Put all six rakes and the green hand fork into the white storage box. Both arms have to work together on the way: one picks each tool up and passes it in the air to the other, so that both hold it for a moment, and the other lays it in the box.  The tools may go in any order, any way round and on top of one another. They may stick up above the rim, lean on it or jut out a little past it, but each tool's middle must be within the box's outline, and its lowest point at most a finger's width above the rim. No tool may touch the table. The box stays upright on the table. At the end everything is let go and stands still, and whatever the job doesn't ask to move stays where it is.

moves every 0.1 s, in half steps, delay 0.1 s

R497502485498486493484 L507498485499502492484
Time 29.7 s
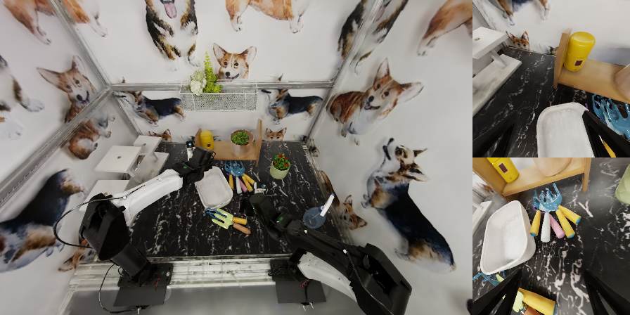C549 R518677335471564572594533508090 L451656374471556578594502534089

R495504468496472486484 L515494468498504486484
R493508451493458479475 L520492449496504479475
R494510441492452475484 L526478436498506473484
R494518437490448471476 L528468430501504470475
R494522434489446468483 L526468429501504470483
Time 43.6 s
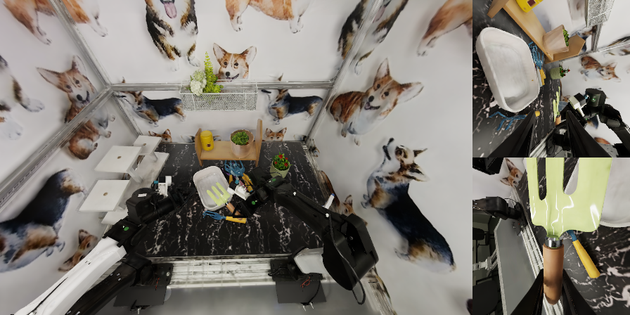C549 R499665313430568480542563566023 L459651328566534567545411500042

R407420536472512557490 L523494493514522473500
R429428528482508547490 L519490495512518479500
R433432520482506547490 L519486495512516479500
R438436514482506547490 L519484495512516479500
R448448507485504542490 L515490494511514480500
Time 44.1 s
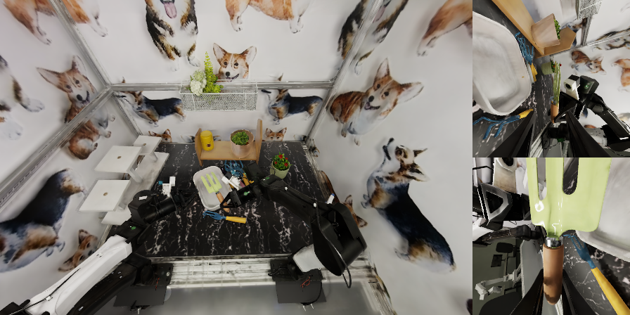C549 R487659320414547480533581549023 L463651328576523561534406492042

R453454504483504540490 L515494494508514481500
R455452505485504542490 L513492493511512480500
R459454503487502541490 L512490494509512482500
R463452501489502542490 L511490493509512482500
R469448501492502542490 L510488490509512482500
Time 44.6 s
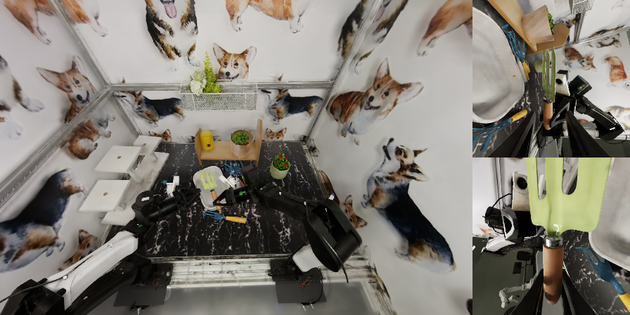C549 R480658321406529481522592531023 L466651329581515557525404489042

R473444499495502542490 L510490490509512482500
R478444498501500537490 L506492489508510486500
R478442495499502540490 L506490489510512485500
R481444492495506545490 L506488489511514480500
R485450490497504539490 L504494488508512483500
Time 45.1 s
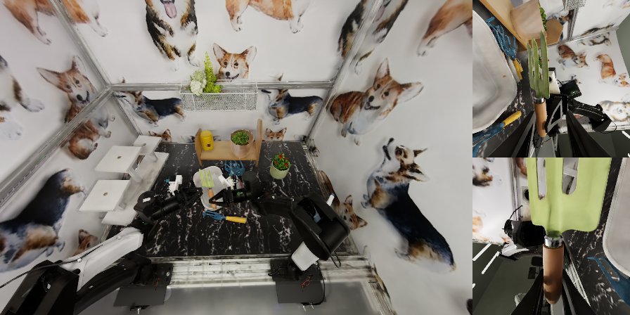C549 R475657323402512484509598518023 L468650330585506552517403485042

R492448494505504532490 L501494486507508488500
R497436497514504527490 L498484483510506490500
R501442496518502522490 L497488485508504493500
R502458494516502515490 L497498485504504495500
R502468494516502513490 L497504488
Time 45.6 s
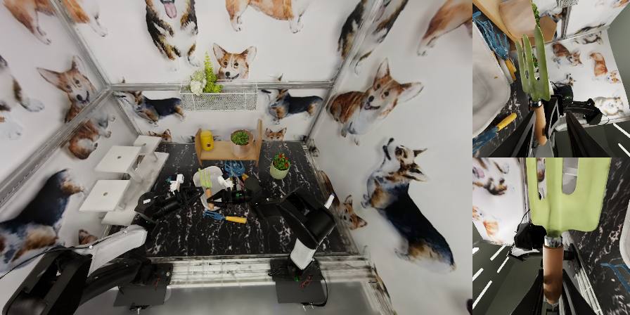C549 R474654322401500485499599512023 L469649330587500550511402481042

R502474494514502511490 L498504490
R501476496511502509490 L499502494
R501480498509500508490 L500500497
R501486498507500503490
R501490498
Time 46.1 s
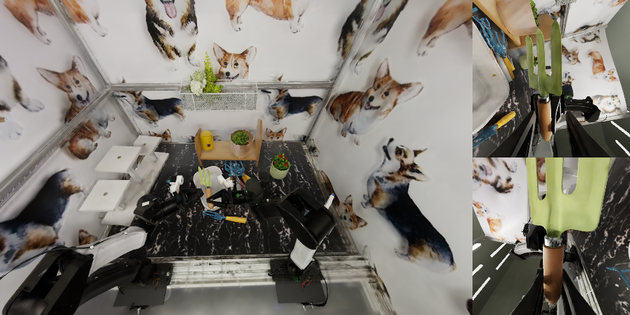C549 R474652321401497485494598517023 L468649328587499549509402480042

R500494500
hold
R499504502
R499504502
R499504502
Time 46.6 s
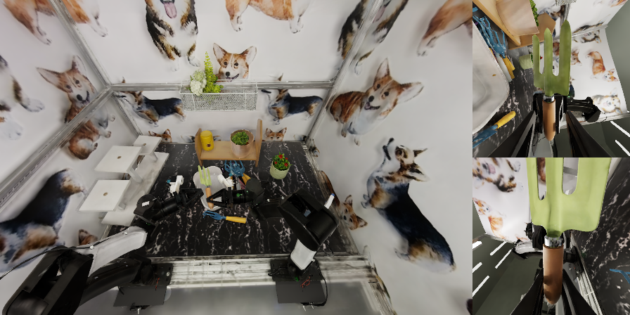C549 R474650321401496485493598519023 L468649328587499549509402480042

hold
hold
hold
hold
hold
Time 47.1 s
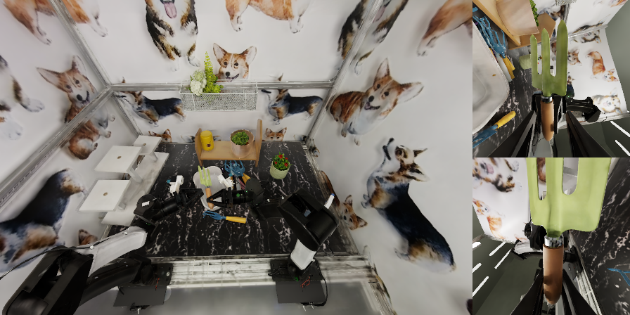C549 R474651321401497485494598518023 L468649328587499549509402480042

hold
hold
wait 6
L512502507
L523506513
L539506521500502500500
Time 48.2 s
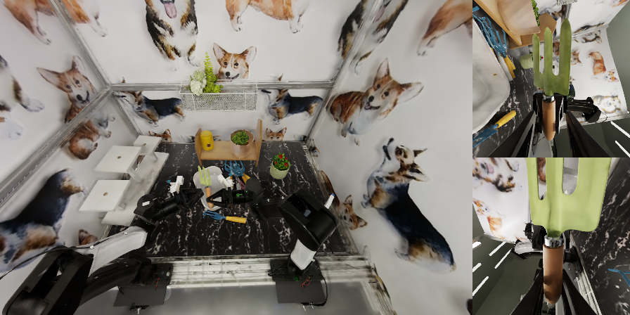C549 R474651321401497485494598519023 L469650328587500548510402482042

L551496526
L546478526511500496500
L537474522511498496500
R499500494 L523480516510498498500
L514480514510498498500
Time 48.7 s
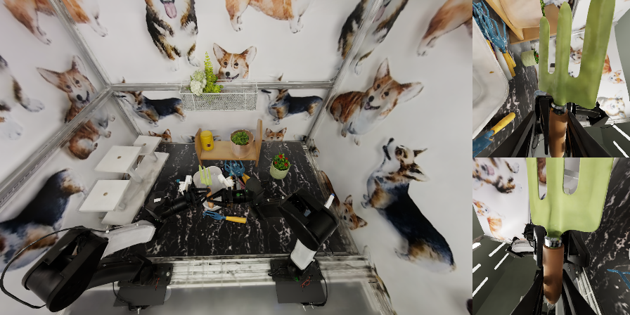C549 R474651322401497486494598519023 L476653331588502547511402485042

L513478513510498498500
L512480510510500498500
L511480509508500496460
L509482508508500496460
R501496498 L507492508504500498479
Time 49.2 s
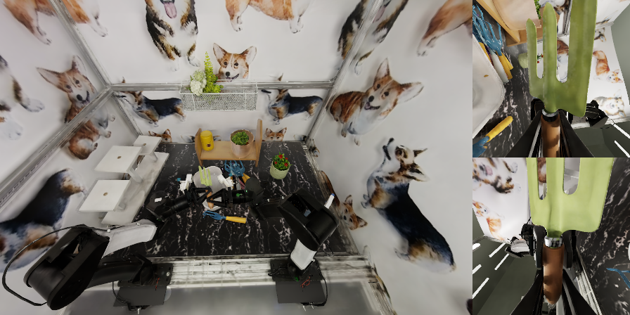C549 R474651322401497486495598518023 L477652331588500547510402482021

L507494508503500500479
L507494508503500500479
R500496497 L505494507
R498496496 L503496505
R497498495499498502520 L503496503
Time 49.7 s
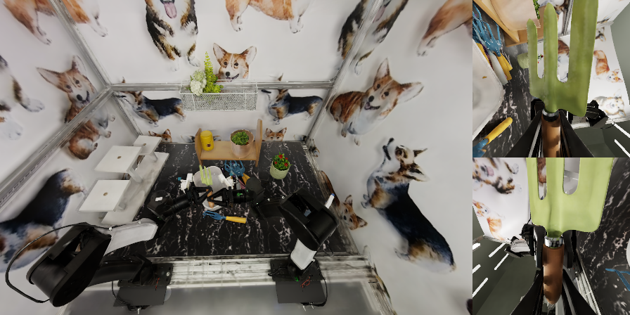C549 R474651323401497487495598518023 L478651332588500547509402482021

R498498493499498502520
R498498493499498502518
R502510504494502495500 L497496500
R504514508492504494500 L496496499
R504514508492504494500 L497496497
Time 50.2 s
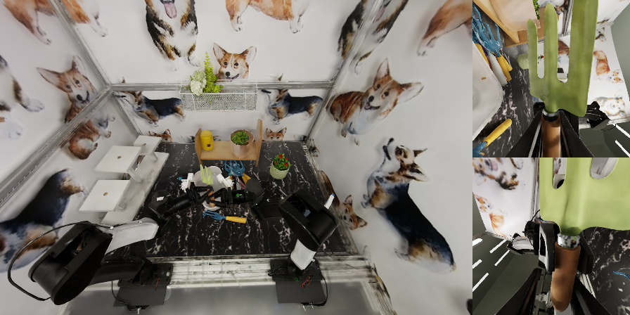C549 R473649321401495484491597521042 L478651333588500547510402482021

R504514508494504495500 L498498496
R517512511507498488500 L485498493496498515490
R533510513522492479500 L473500489489496530490
R551510513537486473500 L463506496485494542490
R561512508545480472500 L461522504481492549490
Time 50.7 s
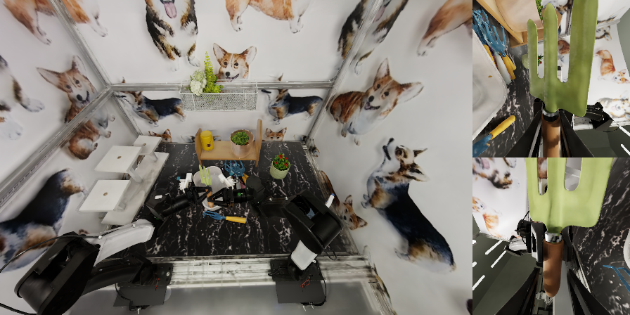C549 R476650322401502484498597524042 L476649332587506549516403482021

R565536493543476468500 L467562515471492556490
R565564480539474464500 L472590516464492561490
R568578467536474462500 L475592516464492561490
R573578461540472463500 L475584518467492561490
R571576457543472463500 L477580520470492560490
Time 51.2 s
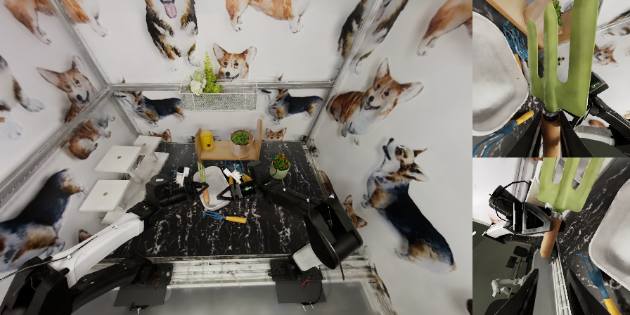C549 R486653325405523479510586551042 L472653336578536551545411493021

R568580457544472461500 L478576518471492559490
R561586456541474461506 L480572512474492558490
R556584463541474461506 L480568512474492558490
R551580469542476464500 L480566512474492558490
R548580472543476465500 L477562515475490557490
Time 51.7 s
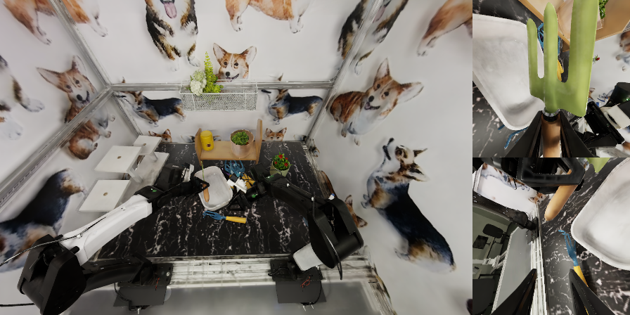C549 R495665320416549477517564575048 L470662342558566548573432506021

R545578472543478465500 L474564513475490557490
R540572476543478465500 L474562510474490558490
R529562480545478467500 L475562508474490558490
R523554485543478468500 L474558507475490557490
R518538494533484475500 L473548496479490545490
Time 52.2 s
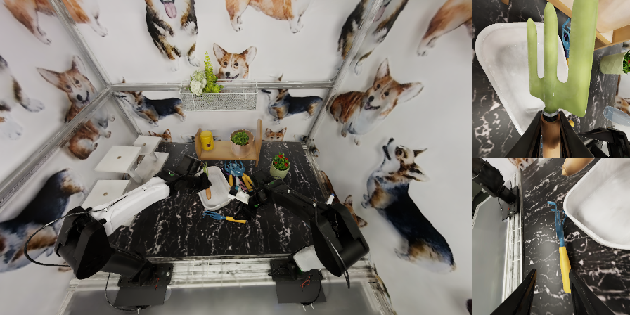C549 R502677315430570483517539591048 L469671348532586540590459516021

R514532498532486477500 L469544491479490545490
R514530498532486477500 L470538489481490543490
R511528493528486478500 L475534493483492540490
R512526494529486477500 L475534490482490542490
R511526499530486475500 L471534485479488545490
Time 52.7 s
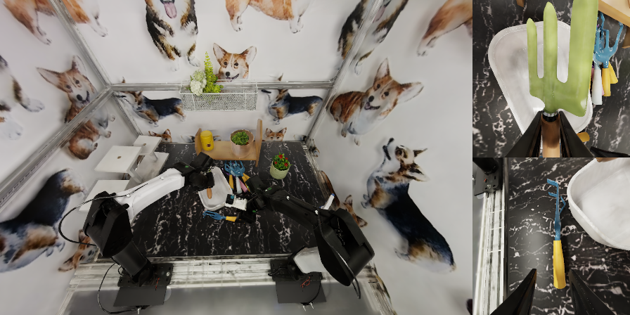C549 R503682315442581493513517598048 L468676351511593534596482520021

R512524497529488477500 L473530486479488542490
R512518497519492482500 L471530482477486548490
R511514499512496489500 L465532477475486554490
R510510498503498493500 L466526475478488547490
R508510493 L463522470482490535490
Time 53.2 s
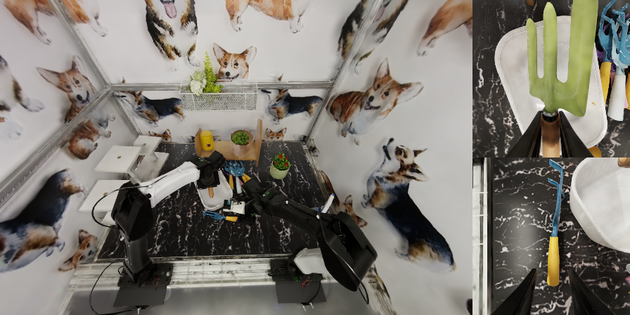C549 R504685316450587502509502600048 L469679353489596527597504524021

R506508489 L459512467486490524490
R506508489 L463506473491492518490
R504508488 L471506479493492515490
R505506491 L474506482493494512490
R503504493 L478506482493494512490
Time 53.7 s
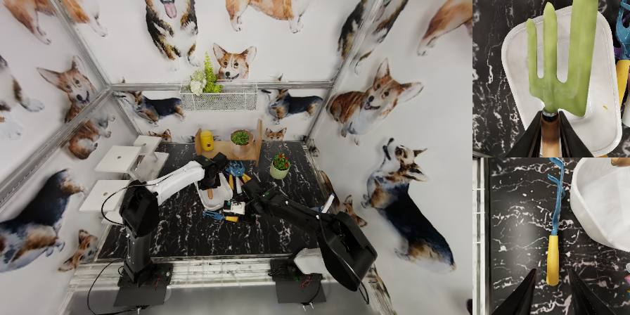C549 R505686315451587503508501600048 L467680351481595524596513526021

R501502496 L484506487494496508490
L491506492496498505490
L498506496
L500506500
L500506500
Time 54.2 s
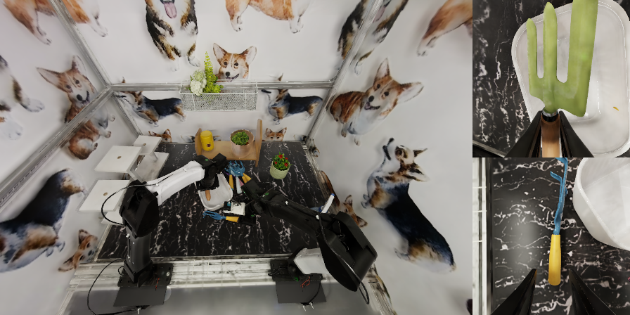C549 R505686315452588502507502600048 L464680349477595521595517528021

L501506498
hold
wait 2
R497516503502500501500 L501518496
R495532506503502503500 L502534494
R495554509503502505500 L502552491
